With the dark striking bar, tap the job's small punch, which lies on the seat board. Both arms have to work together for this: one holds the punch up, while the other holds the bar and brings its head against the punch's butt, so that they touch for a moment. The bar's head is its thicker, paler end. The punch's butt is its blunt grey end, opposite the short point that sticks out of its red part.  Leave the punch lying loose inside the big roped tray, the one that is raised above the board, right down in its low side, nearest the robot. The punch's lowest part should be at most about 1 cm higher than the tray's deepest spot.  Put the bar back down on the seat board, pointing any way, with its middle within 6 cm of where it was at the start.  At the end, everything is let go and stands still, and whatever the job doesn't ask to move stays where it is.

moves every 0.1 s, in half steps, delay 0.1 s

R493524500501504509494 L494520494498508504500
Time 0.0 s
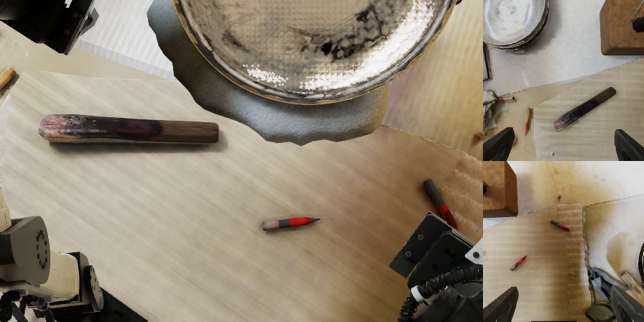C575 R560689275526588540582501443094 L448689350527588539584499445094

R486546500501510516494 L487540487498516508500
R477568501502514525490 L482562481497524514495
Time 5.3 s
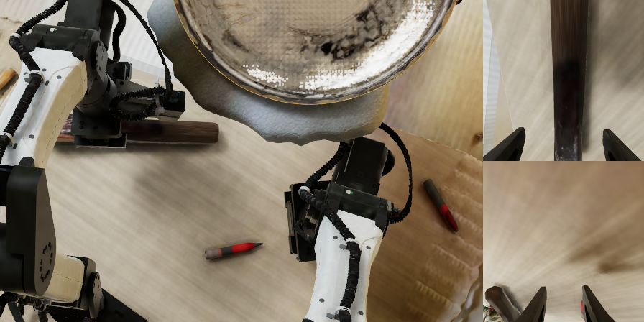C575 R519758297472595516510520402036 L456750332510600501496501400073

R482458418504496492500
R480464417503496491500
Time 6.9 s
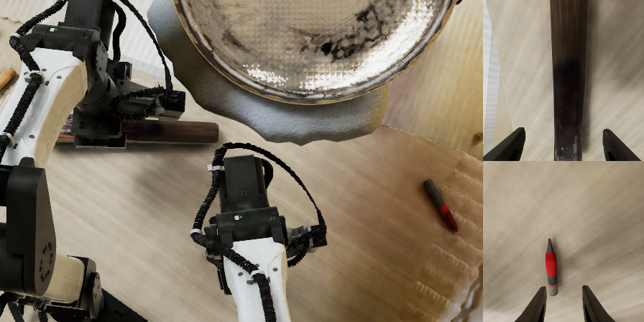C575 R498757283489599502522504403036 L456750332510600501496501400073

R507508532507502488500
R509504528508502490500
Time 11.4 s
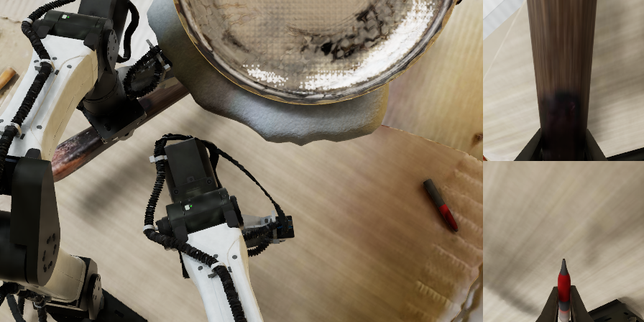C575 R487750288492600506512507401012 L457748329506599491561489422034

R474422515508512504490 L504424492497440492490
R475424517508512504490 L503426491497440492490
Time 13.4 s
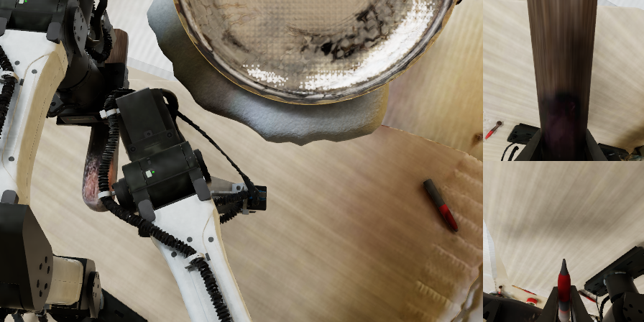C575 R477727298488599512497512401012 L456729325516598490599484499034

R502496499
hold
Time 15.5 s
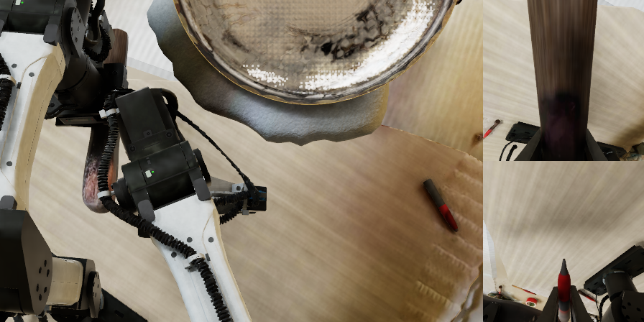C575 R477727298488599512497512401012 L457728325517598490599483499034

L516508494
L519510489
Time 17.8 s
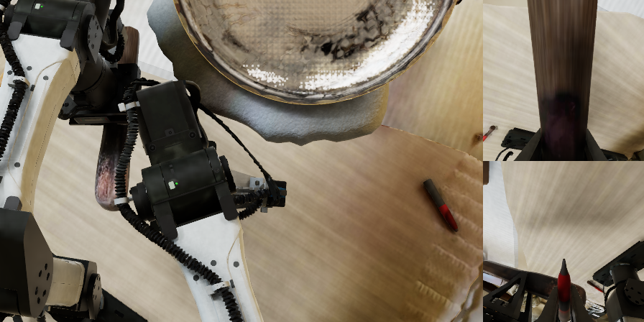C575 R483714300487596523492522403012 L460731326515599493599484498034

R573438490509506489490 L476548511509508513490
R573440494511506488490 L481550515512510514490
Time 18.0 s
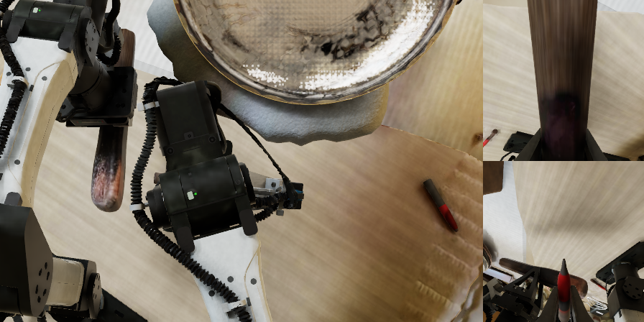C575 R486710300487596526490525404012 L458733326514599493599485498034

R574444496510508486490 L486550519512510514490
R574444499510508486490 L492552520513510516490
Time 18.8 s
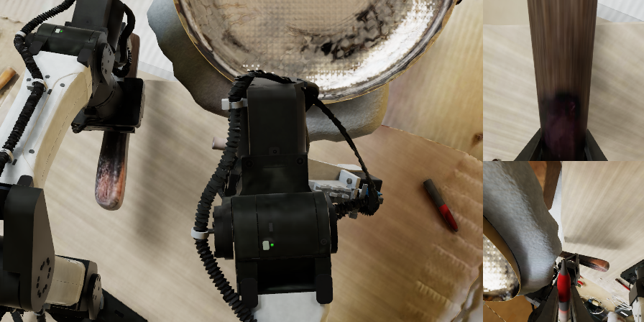C575 R505683303493586550480548414012 L457747330507600501599493492034

R554468553507518481490 L496548512506504513490
R543482572504522478490 L497546509505502511490
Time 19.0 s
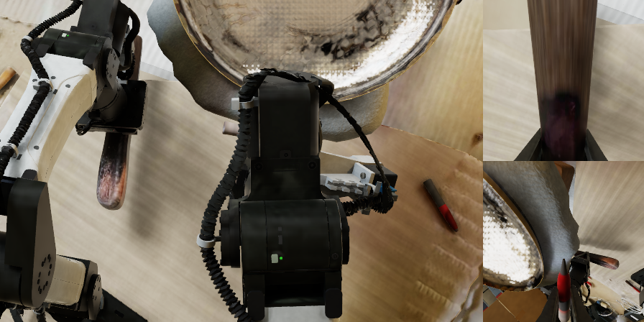C575 R508676306497583555479554418012 L457750331505600502599495491034

R533492581503524476490 L494544506502500511490
R522502584503526476490 L495538503502500511490
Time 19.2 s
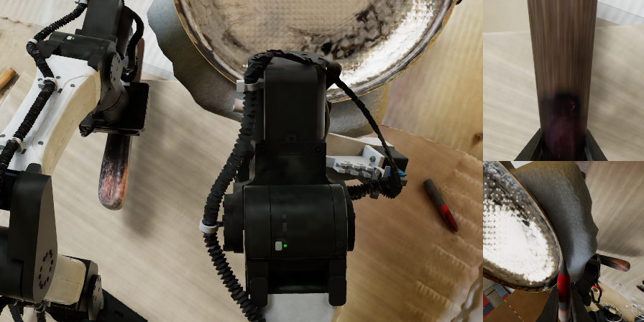C575 R510672311502581559478558421012 L457753332504600503599496490034

R516512564499524481490 L494532502502500511490
R511520555498522482490 L494526499501500509490
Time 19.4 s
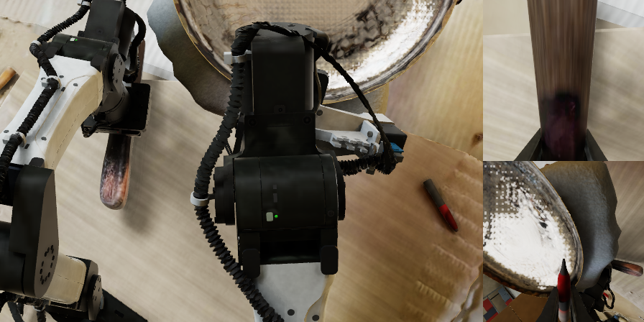C575 R510671317507579561477560423012 L457754332504600503599497490034

R509524549496522483490 L493524497501500509490
R503530548494520484490 L492524496499500510490
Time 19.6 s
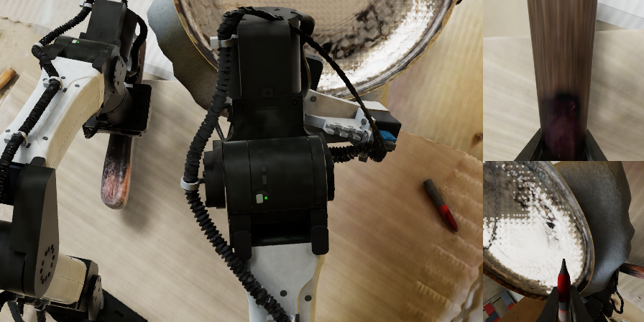C575 R510671320510578561476562425012 L458755333503600504599497490034

R504534545494518484490 L491524494498500508490
R507534539494518487490 L493522493498500508490
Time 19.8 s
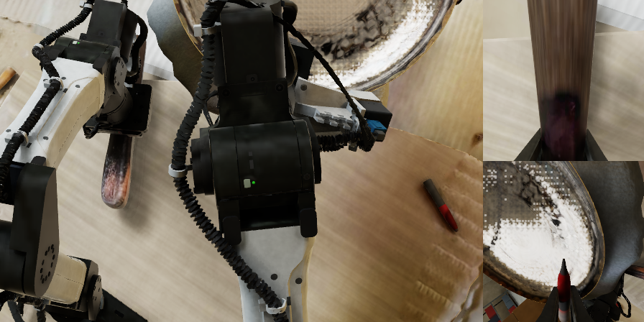C575 R509671322513578561476562426012 L458755333503600505599497490034

R509528535496516486490 L493522493498500508490
R509524535497514488490 L493522493498500508490
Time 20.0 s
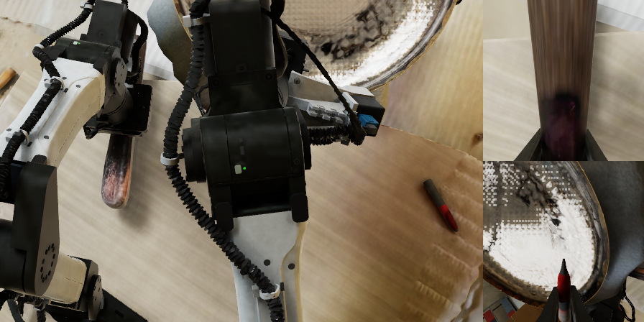C575 R508672324515578561475562426012 L458756333503600505599497490034

R508526533497514488490 L493520493498500508490
R505528533495514489490 L493520493498500508490
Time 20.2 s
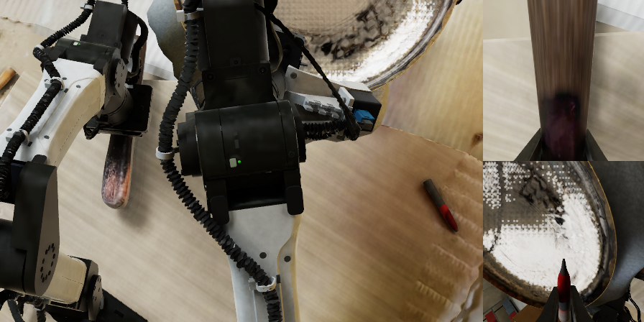C575 R508672325517578561475563427012 L458756333503600505599497490034

R506530530494512487490 L493520493497500509490
R506528527495512489490 L492520491497500509490
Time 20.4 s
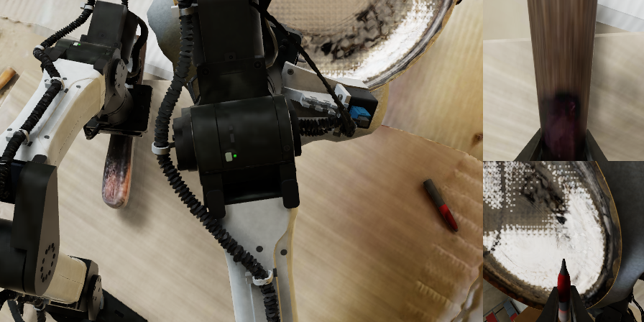C575 R508672326518577561474564427012 L458756333503600505599497490034

R511528519493510490490 L493516493497500507490
R512526518493510490490 L495508496
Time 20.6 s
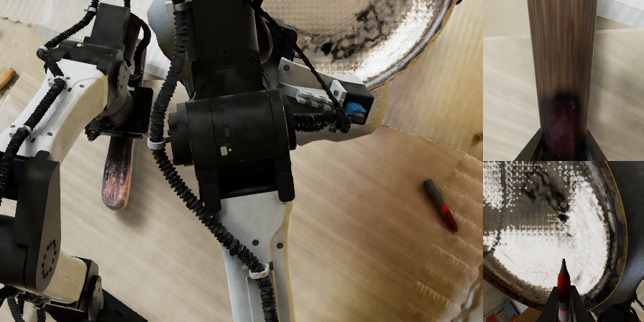C575 R507673327519577561474564428012 L457758332501600504599499490034

R511526517493508490490 L496502501
R512526518493508490490
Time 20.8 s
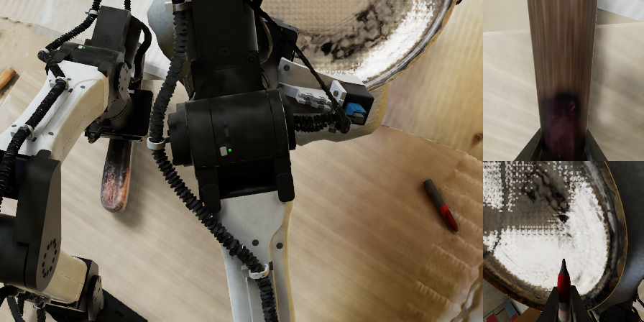C575 R507673328519577561474564428012 L457759332500600504599500490034

R508526516494508492490
R507518510496506493490
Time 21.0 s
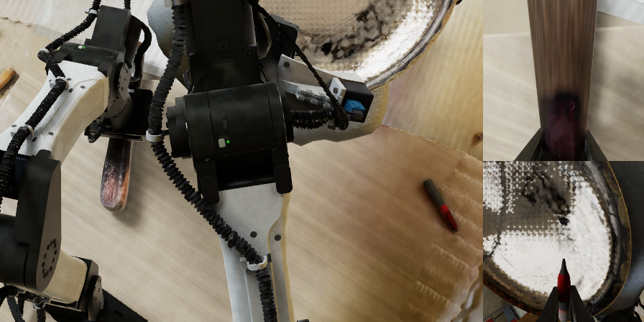C575 R508673328521577560474564428012 L457759332500600504599501490034

R503510505
R501506502
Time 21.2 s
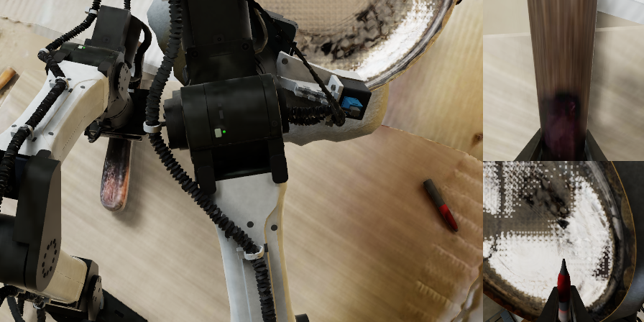C575 R508675329524577559474563427012 L457759332500600504599501490034

R501504502
R498506501
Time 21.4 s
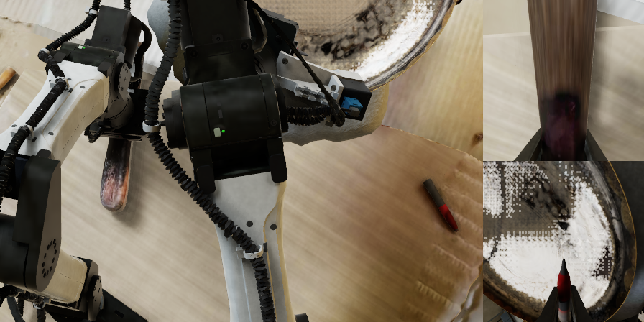C575 R509675330525577558474564427012 L457759332500600504599501490034

R498504501
hold
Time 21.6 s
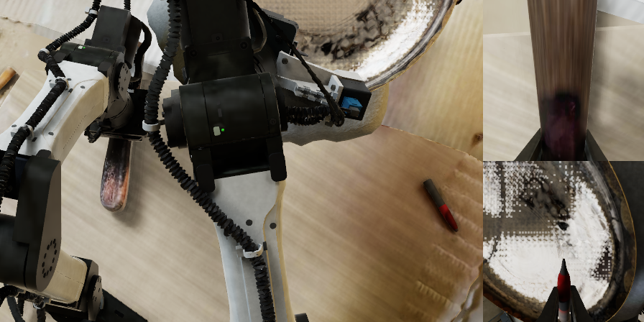C575 R509675330525577558474563427012 L457759332500600504599501490034

hold
hold
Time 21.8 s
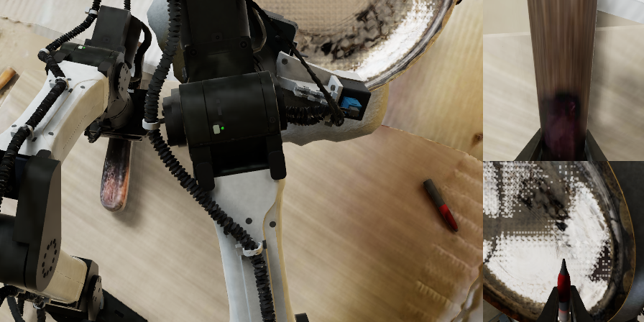C575 R509676330526578558474563427012 L457759332500600504599501490034

R499512503 L502506499
R499526503 L500512500
R499526503 L501514502
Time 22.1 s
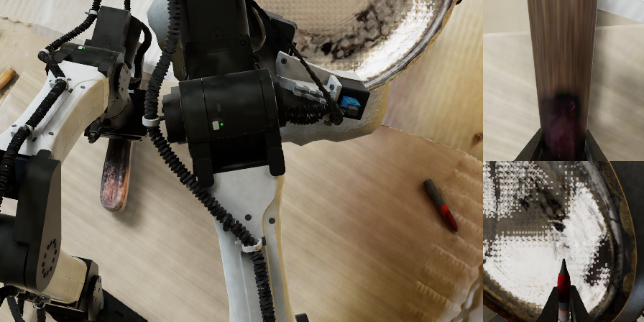C575 R509680330526579555474560425012 L456759332500600504599501490034

R500498500514498503490 L502512503
R499490498512498504490 L503506505503500501533
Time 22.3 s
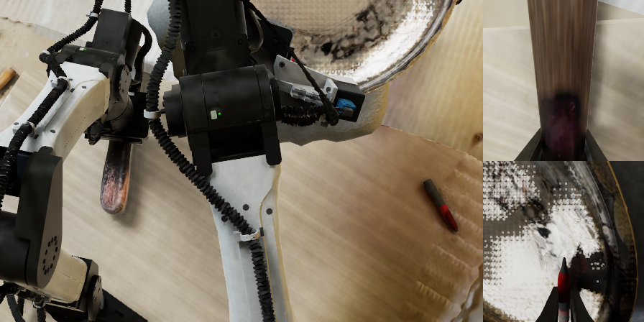C575 R509683330527580554474560424012 L456760331499600503599501490034

R497494499509498503490 L502506506503500501533
R499494498507498503490 L502506506503500501528
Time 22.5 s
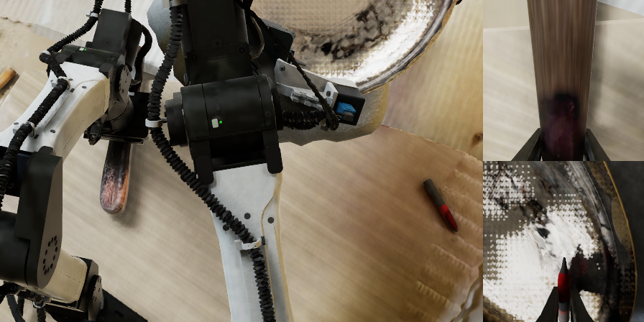C575 R509683330526579556474562426012 L456760332499600503599501490051

R499494498 L501506502
R500492500502498503514 L501506497
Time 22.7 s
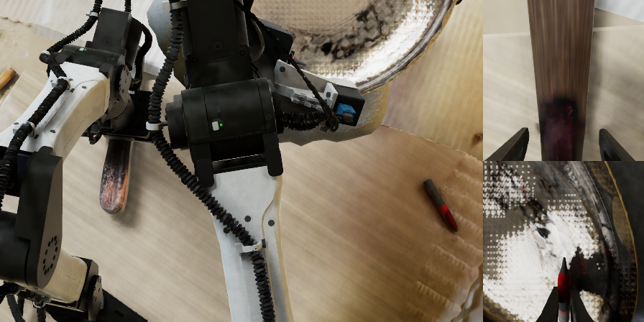C575 R509684330526578557474562427012 L457760332500600505599501490066

R500488500501498502511 L501506497
R501486502501498502515 L499494496
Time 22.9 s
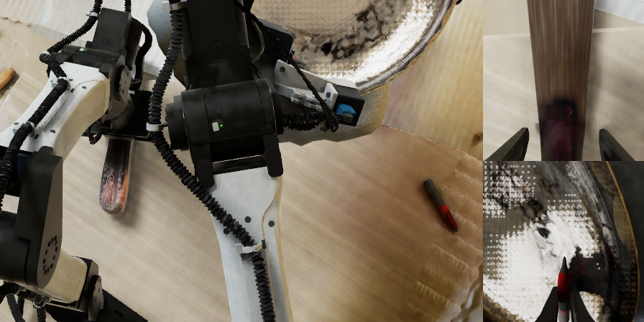C575 R509683331526578558473563427018 L457760332500600505599501490066

R501490502499496503505 L499482498
R501480490 L497462499
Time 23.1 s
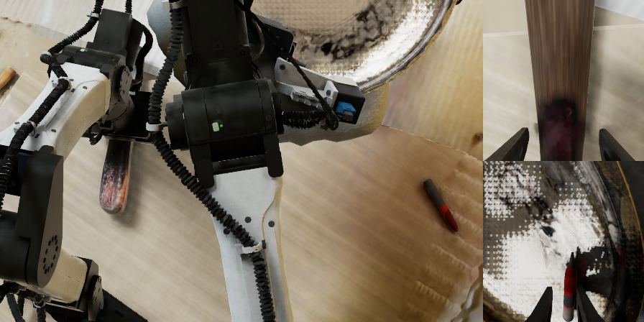C575 R509683331526577558473564428024 L457761332500600504599501490066

R497470478499496506500 L497440502
R507454459500492514500 L492418506501500497500
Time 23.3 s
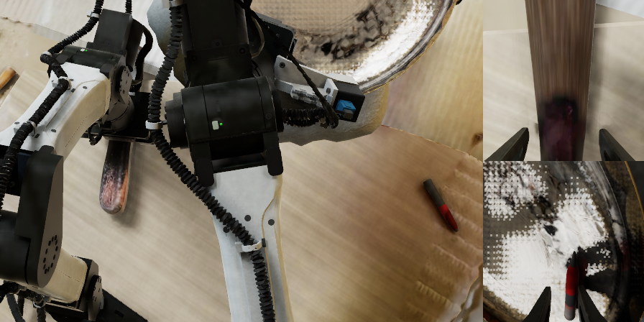C575 R509681331526577559473564428027 L456760332499600503599501490066

R515444444501488523500 L488400508
R523450441502484528500 L493402504
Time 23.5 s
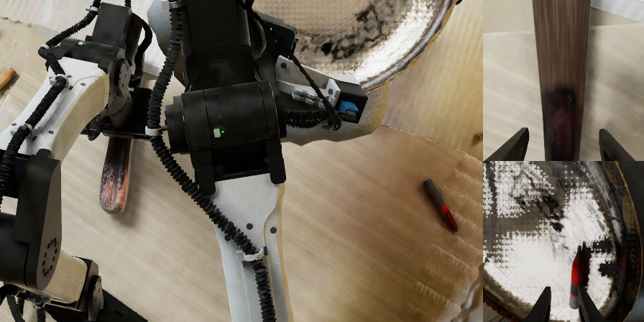C575 R509678330524577560472564429027 L457756332499600503599501490066

R528448441504482528500 L499414496
R510454447507482522500 L501438490
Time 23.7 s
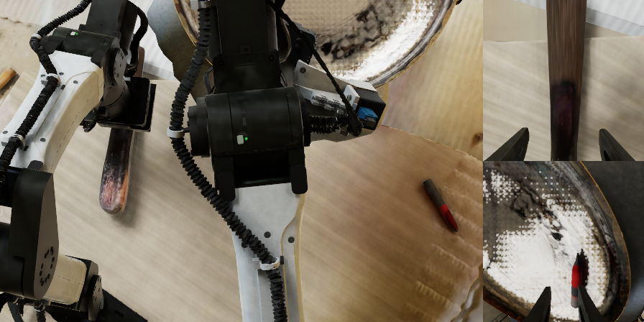C575 R512677328519578559468562428027 L456750334499600505600501491066

R493462461506482516500 L499456488
R484474472504484509500 L499466491
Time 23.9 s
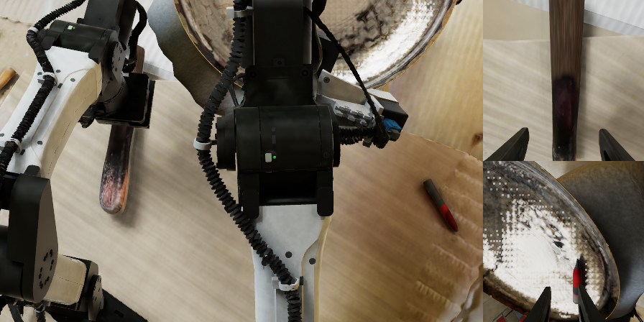C575 R515674325515578561466562429027 L456748333499600503600501491066

R486482478502486506500 L501466497
R488482479502488503500 L501466502505502497500
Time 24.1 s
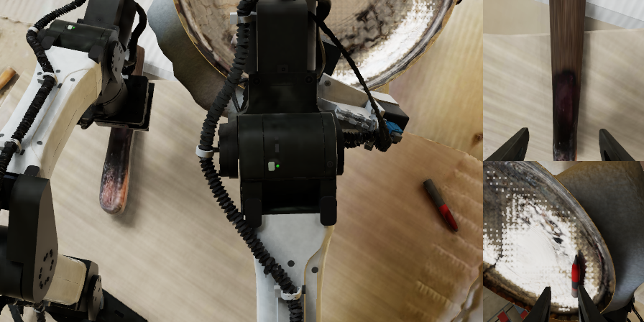C575 R514674325513578561466561429027 L456748332499600502600501491066

R491482479502490503500 L501466504508502497500
R492480481502492503500 L501472504508502497500
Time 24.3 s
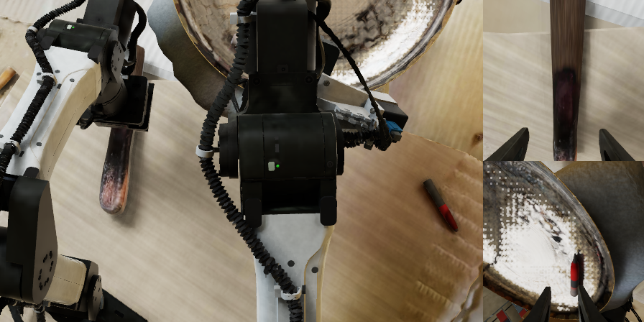C575 R514674324511578561467561428027 L456746332499600502600501491066

R496480483504496502500 L501482502
R499484488 L500494500
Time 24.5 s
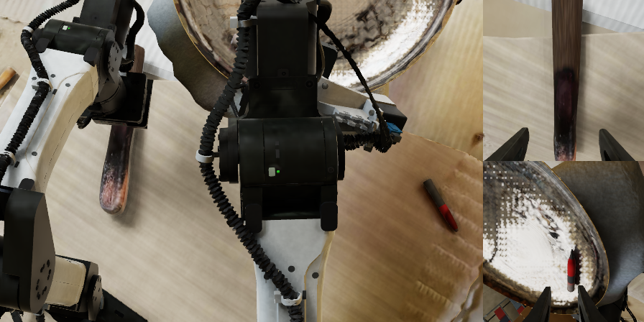C575 R513673323509579561468561427027 L456744333500600505600501491066

R503492493
hold
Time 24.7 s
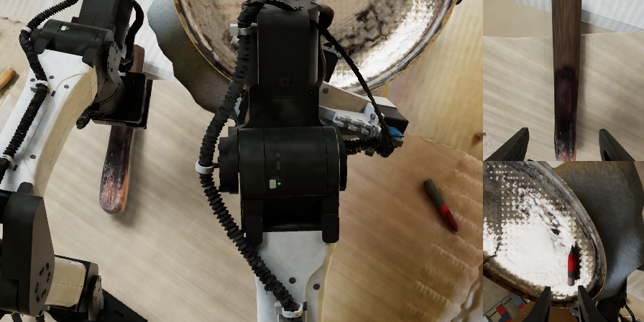C575 R512671322509577563469562428027 L456743332500600505599501490066

R503506505
R502508506
